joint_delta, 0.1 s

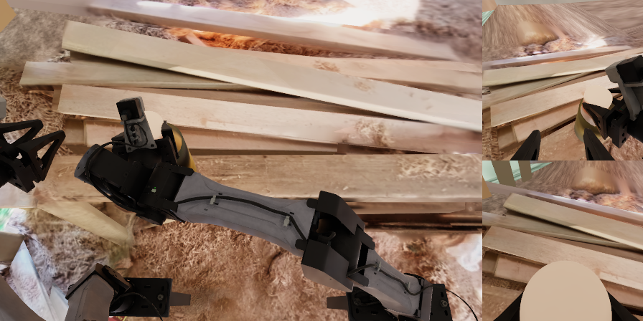R joints 72 133 124 -30 54 35, 309 216 217, 91 18 -38, 18 -98 -2, 62. L joints 48 56 69 -65 64 51, 239 341 331, 85 -40 -35, -44 -90 -3, 45. Camera -8 -5 763, 41 6 -91, 2 -100 -5

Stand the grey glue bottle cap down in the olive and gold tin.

R504516480505515494460 L500500500500500500501
